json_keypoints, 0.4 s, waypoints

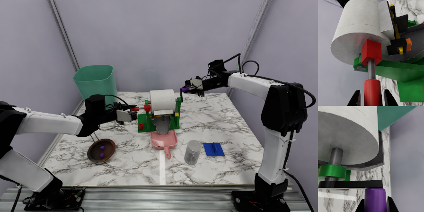R 464 -145 222, 30 82 -49, 77 9 63, 22. L 341 124 184, 58 -78 -21, -42 -7 -90, 27. Camera -176 7 636, 77 -1 -64, 0 -100 1
{"right": {"points": [428.3, -243.4, 281.1, 447.8, -147.4, 208.5, 480.7, -143.5, 235.1]}, "left": {"points": [271.3, 218.6, 209.9, 331.3, 122.8, 163.3, 351.2, 126.1, 205.7]}}

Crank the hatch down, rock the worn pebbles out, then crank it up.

{"right": {"points": [442.9, -247.0, 240.2, 456.8, -152.1, 165.6, 488.9, -148.2, 186.5]}, "left": {"points": [271.6, 218.9, 209.6, 331.5, 122.8, 163.6, 350.9, 126.0, 205.1]}}
